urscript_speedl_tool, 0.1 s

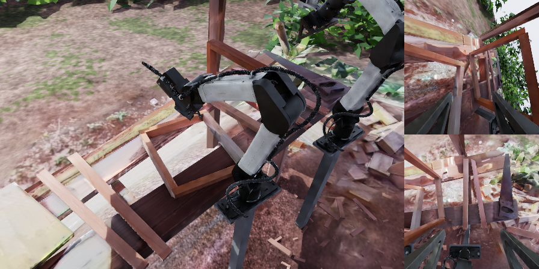R 397 502 1064, -27 89 37, 80 0 60, 94. L -22 634 831, 14 57 81, 60 -70 38, 70. Camera 814, 0 69 72, 100 0 0

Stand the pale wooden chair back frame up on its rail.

speedl(in_tool([0.000, 0.000, 0.000, 0.00, 0.00, 0.00]), a=5) # right
rq_move(0) # right
speedl(in_tool([-0.008, -0.126, -0.047, 0.46, -0.05, 0.33]), a=5) # left
rq_move(66) # left
